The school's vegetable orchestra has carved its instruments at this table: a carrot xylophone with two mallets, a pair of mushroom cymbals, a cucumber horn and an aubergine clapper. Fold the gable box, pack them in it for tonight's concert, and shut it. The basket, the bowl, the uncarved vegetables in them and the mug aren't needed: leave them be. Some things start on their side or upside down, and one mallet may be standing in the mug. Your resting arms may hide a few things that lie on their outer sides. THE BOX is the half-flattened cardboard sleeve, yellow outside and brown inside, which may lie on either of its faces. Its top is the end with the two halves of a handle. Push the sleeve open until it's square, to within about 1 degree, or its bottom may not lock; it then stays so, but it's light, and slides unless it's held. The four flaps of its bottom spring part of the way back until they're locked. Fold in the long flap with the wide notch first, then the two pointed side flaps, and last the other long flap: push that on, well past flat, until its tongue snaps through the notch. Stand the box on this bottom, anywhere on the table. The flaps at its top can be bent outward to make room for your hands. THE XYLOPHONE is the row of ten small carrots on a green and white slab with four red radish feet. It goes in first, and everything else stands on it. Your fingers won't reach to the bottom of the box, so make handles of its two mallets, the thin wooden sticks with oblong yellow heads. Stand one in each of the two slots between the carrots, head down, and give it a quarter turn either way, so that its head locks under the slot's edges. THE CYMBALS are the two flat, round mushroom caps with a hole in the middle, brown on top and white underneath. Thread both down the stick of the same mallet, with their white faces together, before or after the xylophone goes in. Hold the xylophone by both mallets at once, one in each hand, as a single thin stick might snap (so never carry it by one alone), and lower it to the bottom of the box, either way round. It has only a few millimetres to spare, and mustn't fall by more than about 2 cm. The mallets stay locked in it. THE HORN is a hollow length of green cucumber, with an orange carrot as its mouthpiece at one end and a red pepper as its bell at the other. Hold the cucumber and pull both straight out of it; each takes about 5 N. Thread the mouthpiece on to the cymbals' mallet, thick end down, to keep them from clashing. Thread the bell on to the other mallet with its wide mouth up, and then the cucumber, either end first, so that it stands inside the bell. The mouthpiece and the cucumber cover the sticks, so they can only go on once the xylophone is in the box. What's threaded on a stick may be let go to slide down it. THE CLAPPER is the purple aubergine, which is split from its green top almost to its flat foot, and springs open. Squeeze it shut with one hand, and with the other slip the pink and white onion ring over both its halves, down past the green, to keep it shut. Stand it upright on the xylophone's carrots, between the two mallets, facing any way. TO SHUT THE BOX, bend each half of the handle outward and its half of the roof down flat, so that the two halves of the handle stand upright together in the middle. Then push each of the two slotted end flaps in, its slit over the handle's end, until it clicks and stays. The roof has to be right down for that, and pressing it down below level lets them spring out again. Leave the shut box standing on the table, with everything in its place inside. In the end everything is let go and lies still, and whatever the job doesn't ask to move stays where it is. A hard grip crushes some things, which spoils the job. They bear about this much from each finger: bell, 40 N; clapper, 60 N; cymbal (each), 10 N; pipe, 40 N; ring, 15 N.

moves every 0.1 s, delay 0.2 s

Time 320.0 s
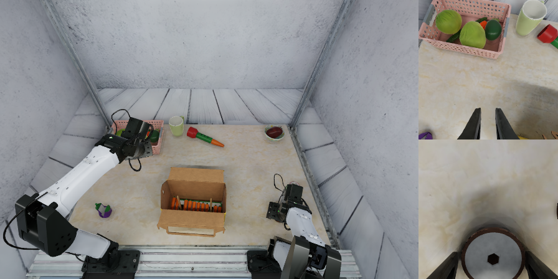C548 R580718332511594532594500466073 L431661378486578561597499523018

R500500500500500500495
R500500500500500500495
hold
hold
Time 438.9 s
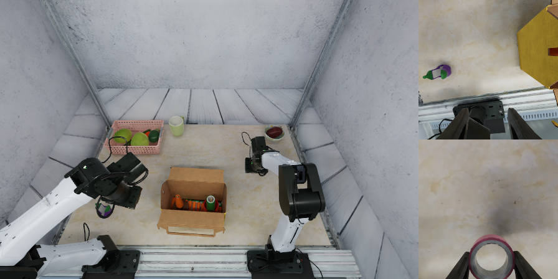C548 R555707387501591540600501495048 L431662324494597524597510480052

R470495518502493500500 L476518498492504500500
R471496515502494500500 L479518500493505497509
R468497513502493500500 L477519503493505496509
R461496515502491500500 L470523505493502496505
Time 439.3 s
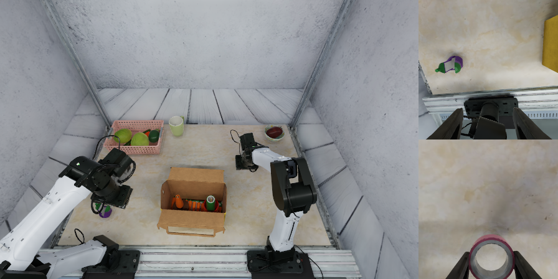C548 R543707391497591541600501505048 L419668325489598514598513483063

R467495513502492500500 L480519504495504496500
R467496509502492500500 L482520506495506495509
R466497507501491500500 L480521508495505493509
R459498507501489500500 L473524509494502493505
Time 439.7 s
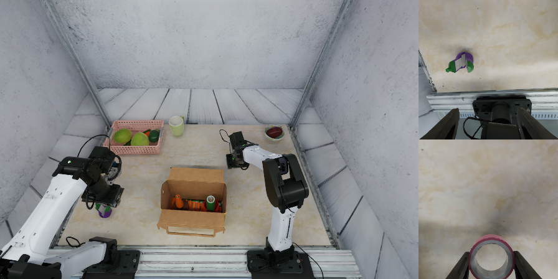C548 R532707394493591541599501514048 L408673327489599507598512485072

R465498506501490500500 L481520507496503493500
R465498504501490500500 L483520509498505492509
R463498504501489500500 L480520510500504491509
R457499505502487500500 L474524510499501491505
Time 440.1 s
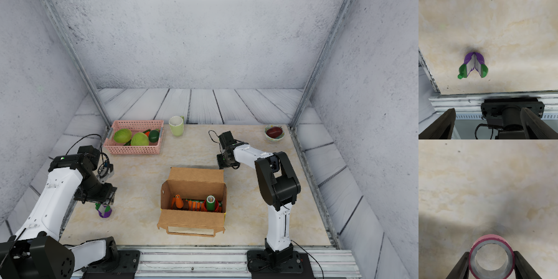C548 R520708394490591540597501524048 L398679330491600501599509487081

R463499504502488500500 L482520509500502492500
R463499503501488500500 L495513507501504493500
R462498504501488500500 L505506504502504494500
R456498505502487501500 L508503501502503494500
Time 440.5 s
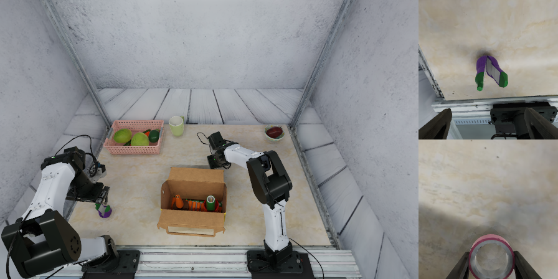C548 R508709394486591539594500534048 L388684332495600497599505489085

R463498502501488501500 L509503500502501495500
R462499500501488501500 L509503500502500495500
R461499502501487501500 L508503500502500495500
R456499503501486501500 L507503499501500496500
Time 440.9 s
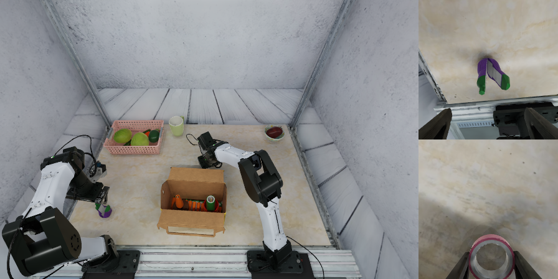C548 R496709394481591537590500544048 L389685333496600498599504486085

R462500501501488501500 L505501499501500497500
R462502499500488500500 L503500499
R462505500500487500500
R467504502500489500500
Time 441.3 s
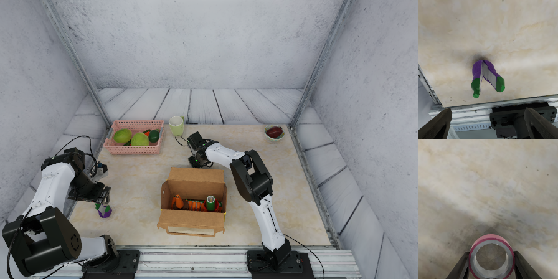C548 R484710394477591536584500554048 L391685333500600499599500486085

R479511500500492500500
R492516499500495500500
R497514502500497501500
R497513503
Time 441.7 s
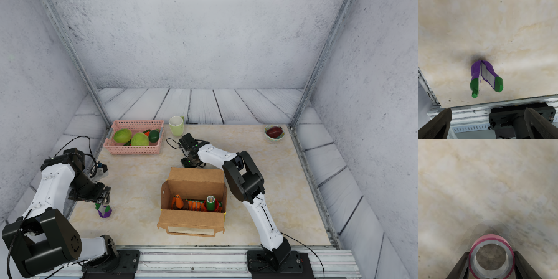C548 R476713394475591534580500560048 L391685333500600500599500486085

R497510503501498501515
R497507503501498501515
R498505503501498501508
R499505503
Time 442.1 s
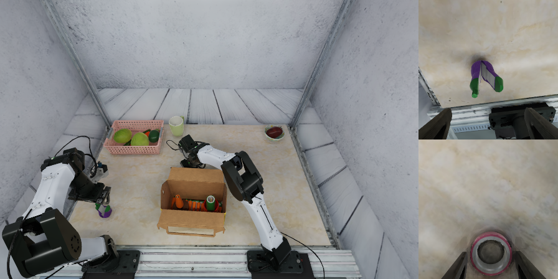C548 R476715394475591533580500560062 L391685333500600500599500486085

R499505502
R499505502
R501498498
R503491496
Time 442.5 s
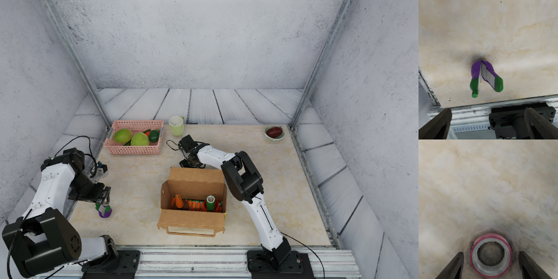C548 R476715394474590534579500561062 L391685333500600500599500486085

R504485494
R503478495
R503473496
R503470496
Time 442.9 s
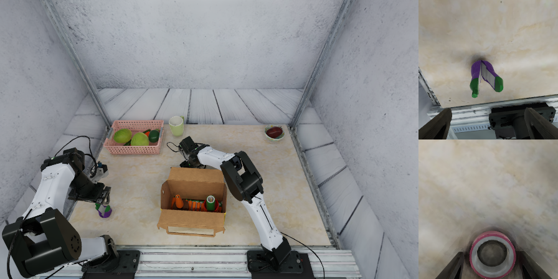C548 R477717393475591532579500562062 L391685333500600500599500486085

R503468497
R502469497
R503470496
R503473496
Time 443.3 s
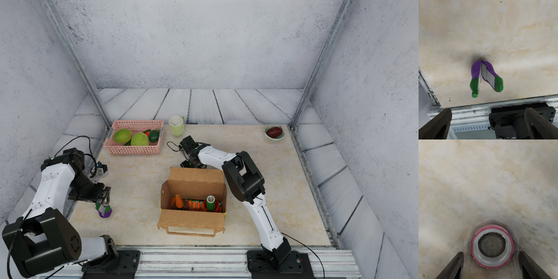C548 R477714392475591532579500562062 L391685333500600500599500486085

R502476497
R501478498
R501479499
R500479499
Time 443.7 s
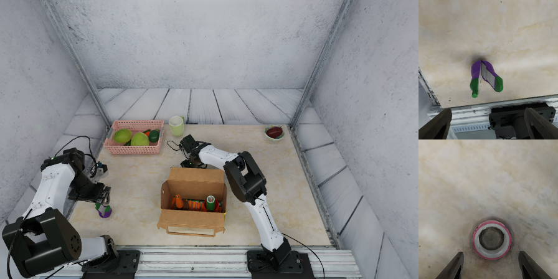C548 R478712391475591532579500562062 L391685333500600500599500486085

R500479499
R500481500
R500487500
R500496500
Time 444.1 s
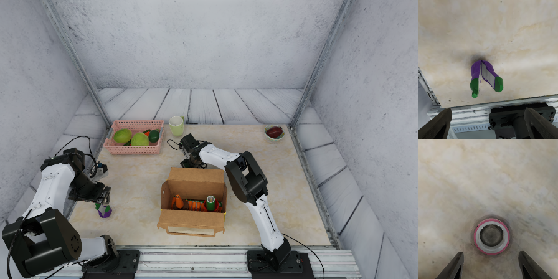C548 R478708391474591533578500562062 L391685333500600500599500486085

R501503499
R501504500
R500503500
R500503500
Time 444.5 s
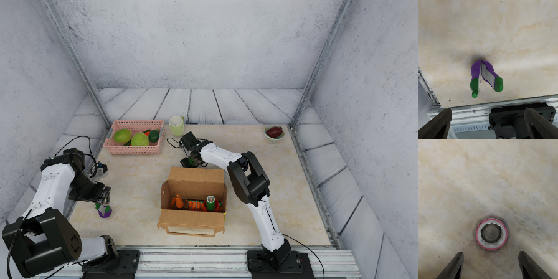C548 R478706391473590534578500562062 L391685333500600500599500486085

R500503500
R500503500
R500503500
R500503500
R500503500
R500503500
R500502500 L500514499500502501500
R500502500 L500528499500504501500
R500502500 L500538500501505502500
R500502500 L497540505503506503500
R500502500 L495533510505505503500
